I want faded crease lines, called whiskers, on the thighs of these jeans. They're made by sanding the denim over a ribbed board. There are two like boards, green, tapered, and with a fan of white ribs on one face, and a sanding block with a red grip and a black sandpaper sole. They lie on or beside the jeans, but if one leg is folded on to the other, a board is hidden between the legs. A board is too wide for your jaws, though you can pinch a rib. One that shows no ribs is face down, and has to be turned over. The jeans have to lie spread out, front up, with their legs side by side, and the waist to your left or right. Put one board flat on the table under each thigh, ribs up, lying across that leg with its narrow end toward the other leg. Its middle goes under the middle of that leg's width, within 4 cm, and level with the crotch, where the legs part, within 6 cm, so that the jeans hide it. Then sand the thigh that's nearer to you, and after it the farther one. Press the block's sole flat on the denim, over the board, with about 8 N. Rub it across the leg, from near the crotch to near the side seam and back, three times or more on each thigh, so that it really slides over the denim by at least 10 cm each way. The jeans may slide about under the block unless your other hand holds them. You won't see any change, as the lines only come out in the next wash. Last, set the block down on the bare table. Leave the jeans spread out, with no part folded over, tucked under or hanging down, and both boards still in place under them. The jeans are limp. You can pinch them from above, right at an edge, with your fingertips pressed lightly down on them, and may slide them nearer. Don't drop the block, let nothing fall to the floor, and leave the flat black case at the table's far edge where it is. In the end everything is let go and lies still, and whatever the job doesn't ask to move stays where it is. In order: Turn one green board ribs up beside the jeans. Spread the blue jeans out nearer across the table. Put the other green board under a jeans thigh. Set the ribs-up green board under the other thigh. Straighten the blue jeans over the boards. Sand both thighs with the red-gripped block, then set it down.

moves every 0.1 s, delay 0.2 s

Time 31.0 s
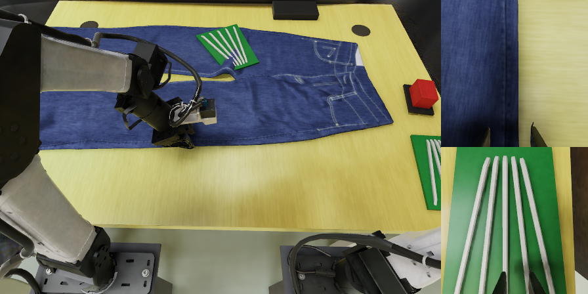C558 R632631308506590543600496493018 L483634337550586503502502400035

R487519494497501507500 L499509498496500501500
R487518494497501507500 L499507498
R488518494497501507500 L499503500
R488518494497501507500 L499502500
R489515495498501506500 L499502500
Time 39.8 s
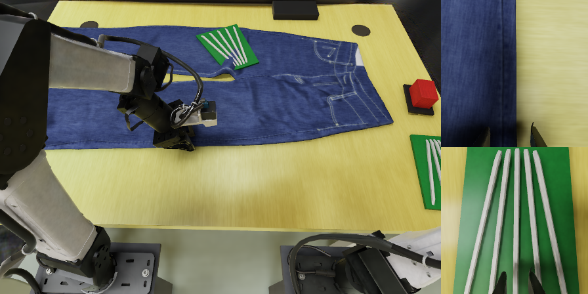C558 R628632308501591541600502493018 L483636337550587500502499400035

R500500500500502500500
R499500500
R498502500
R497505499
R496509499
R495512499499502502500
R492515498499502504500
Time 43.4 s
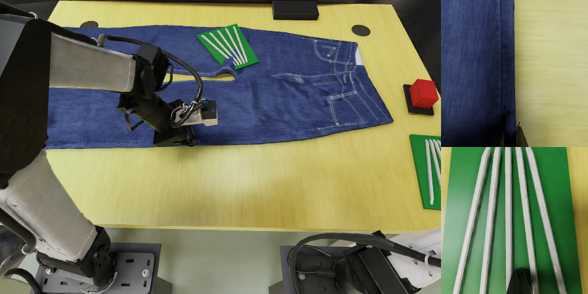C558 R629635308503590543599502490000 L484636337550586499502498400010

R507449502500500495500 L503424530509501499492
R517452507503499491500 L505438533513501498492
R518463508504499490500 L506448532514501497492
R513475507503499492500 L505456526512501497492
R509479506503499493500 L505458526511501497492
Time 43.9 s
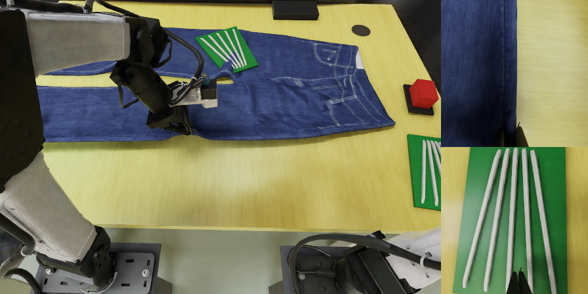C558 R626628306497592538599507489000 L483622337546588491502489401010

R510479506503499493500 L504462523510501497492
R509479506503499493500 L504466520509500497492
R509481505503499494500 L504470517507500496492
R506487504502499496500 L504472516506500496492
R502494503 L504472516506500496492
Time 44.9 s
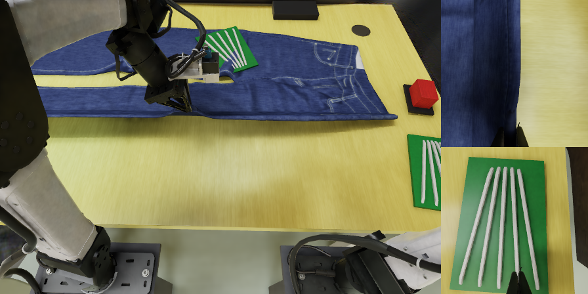C558 R629623307503591540599501489000 L483611344544590495501494400010

L504478511506500495492
L504478510506500495492
L504478511506500495492
L504481509505500496492
L504485505504500496492
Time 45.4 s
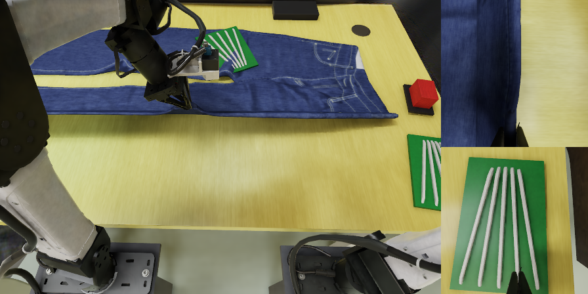C558 R629623307503591540599501489000 L483610345544590496501496400010

L504490502502500496492
L504492499501500497492
L504492499501500497492
L504492500501500497492
L504493499
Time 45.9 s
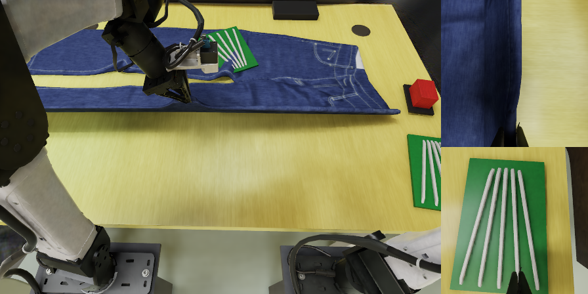C558 R629623307503591541599501490000 L483608347545589499501498400010

L504495499
L503497498
L503499498
L502500499
L502500499
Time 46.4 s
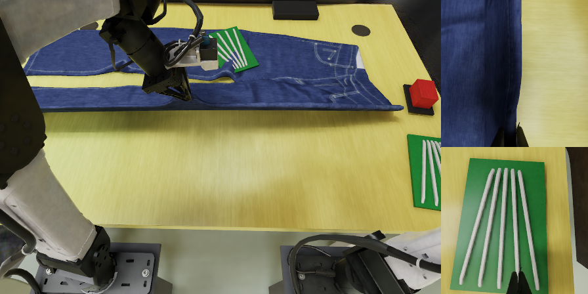C558 R629623307503591541599501490000 L483606347547588500501499400010

hold
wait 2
R492507500500503500516
R486512500500506500516
R483515498499506502510
R484520496498507504500
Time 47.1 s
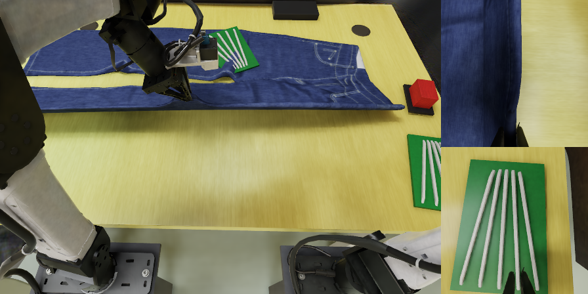C558 R628623308504591541599500490010 L484606346547588499501498400010

R488522495498507503500
R489520494498507503500
R491519493497506503500
R495518494497505502500
R495518494497504502500
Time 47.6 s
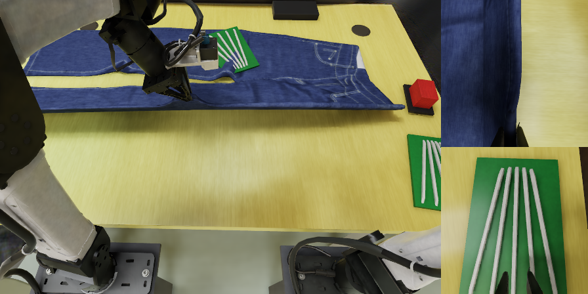C558 R624626308506590542599500486015 L484606346548588499501498400010

R495520493497503503500
R494521493497503503500
R494523493497503504500
R493522493497503505500
R493520493496503505500
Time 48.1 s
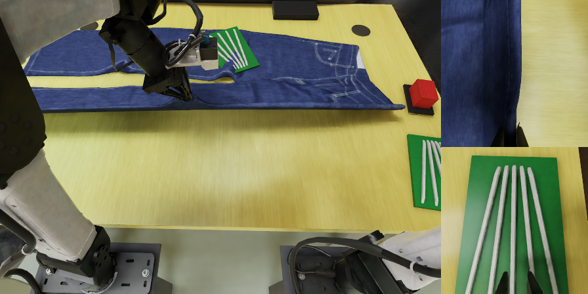C558 R625628309508590543599498485015 L484606346548588499501498400010

R493518493496503505500
R494518493497503505500
R494518493497503505500
R493518493497503505500
R494514494497503504500
R498507495498502502500
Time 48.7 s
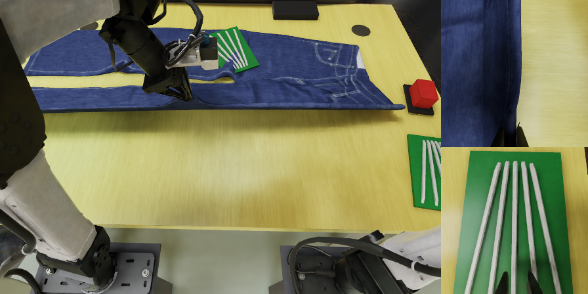C558 R624631308507590542599500484015 L484606346548588499501498400010

R501503497
R501502498
hold
hold
hold
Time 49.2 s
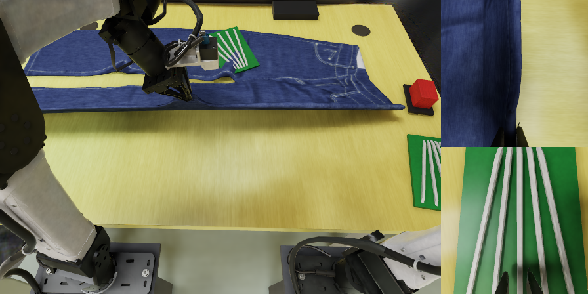C558 R623633307505591540599502483015 L484606346548588499501498400010

R500502500
R500504500
R499506500
R499506500
R499506500
R500505500
R499504500
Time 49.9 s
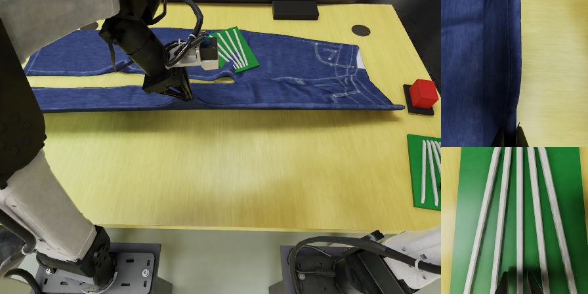C558 R623635307505591540599502483015 L484606346548588499501498400010

R499504499
R498504499
R498504499
R498504499
R498504499
R498504499
R498504499
R498504499
R498504499
R498503499
R498504499
R498503499
R498504499499500501485
R498504499499500501485
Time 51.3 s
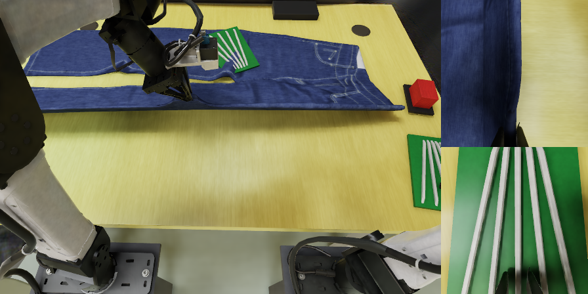C558 R623635307506591541599501483015 L484606346548588499501498400010

R496504498499500502495
R497503498499500501495
R497503498499500501495
R497490499
R498476499
R501462500
R507450503501501497495
R515455506503501492495
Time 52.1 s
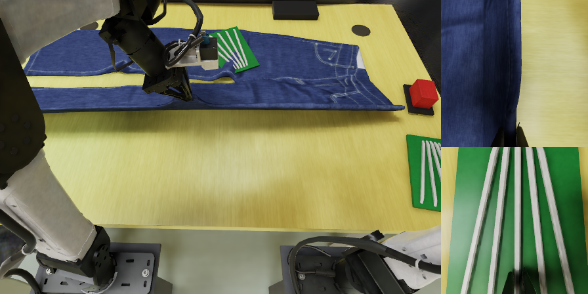C558 R621634307502592539598505483006 L484606346548588499501498400010

R521461510505500489495
R517469509505500490495
R515473509505500491495
R514473509505499492495
R513473509505499492495
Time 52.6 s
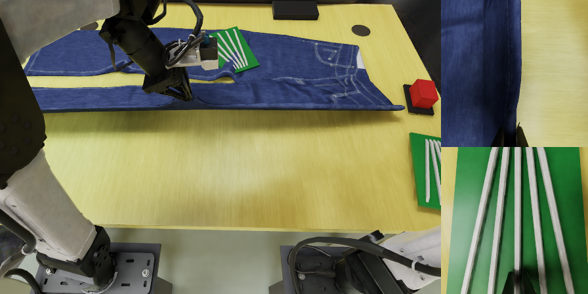C558 R620629305500593536598507482006 L484606346548588499501498400010

R512477508505499493495
R507485506504499496495
R502494504
R499498503
hold
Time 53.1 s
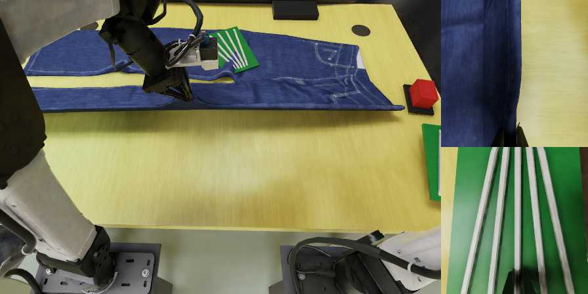C558 R624623307506592539598501482006 L484606346548588499501498400010

hold
hold
hold
hold
R486501500
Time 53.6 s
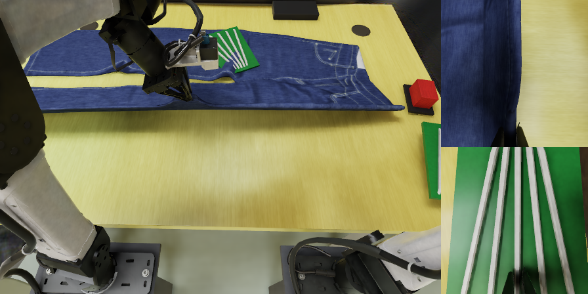C558 R624623307505591540598502482006 L484606346548588499501498400010

R470501500
R456504500499498500495
R466507499
R467511497498501502495
R463513495497502503495
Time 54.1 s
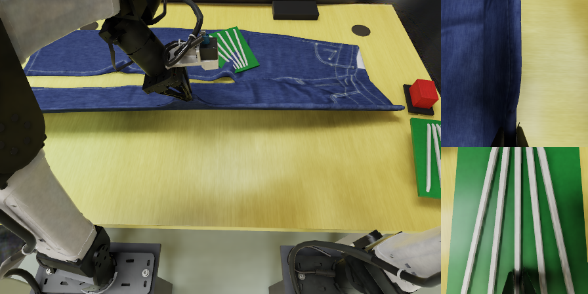C558 R616620309506591542599500486006 L484606346548588499501498400010

R455513495497502503495
R469510495497503502495
R468512494497504502495
R463514493496503503495
R455514493496503503495
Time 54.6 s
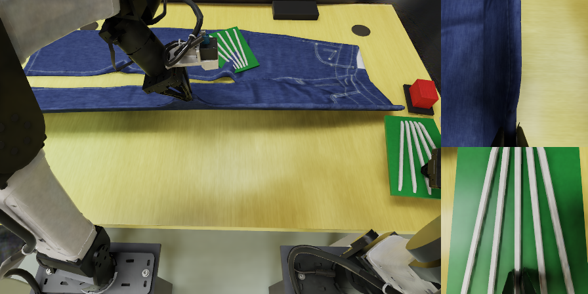C558 R602620310506590544599499489006 L484606346548588499501498400010

R470513493496504503495
R470514492495505503495
R466516491494505503495
R458515490494504503495
R473514490495506502495
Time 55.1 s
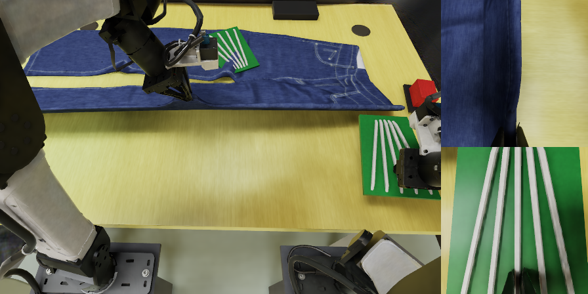C558 R587620310504590544600499492006 L484606346548588499501498400010

R475515490495508502495
R470516490494507501495
R462516490494506501495
R479514490494509500495
R482515490494511500495
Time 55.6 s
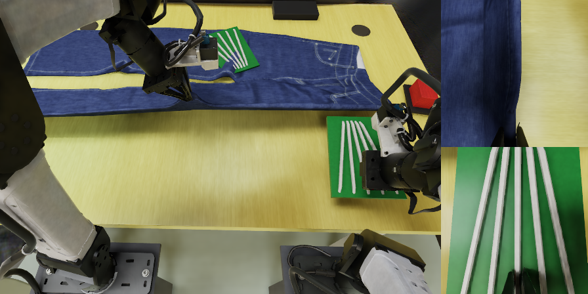C558 R571621310500590545600501498006 L484606346548588499501498400010

R478515490494510498495
R469515489495509498495
R485514491496512498495
R488514492496514497495
R483513493497512495495
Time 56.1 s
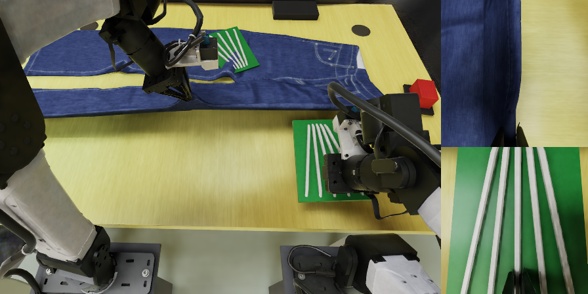C558 R554622309496590542600503503006 L484606346548588499501498400010

R474512494498510495495
R489511497498512495495
R489506501501513495495
R481502504503511495495
R470499506505509496495
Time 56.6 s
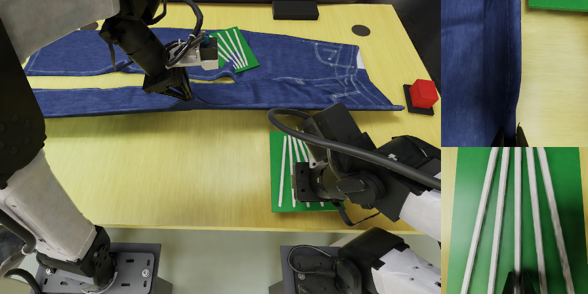C558 R543625305496593537600503503006 L484606346548588499501498400010

R482499509506510497495
R482499509506510497495
R476498509507509497495
R466499509507507497495
R479499509507507498495
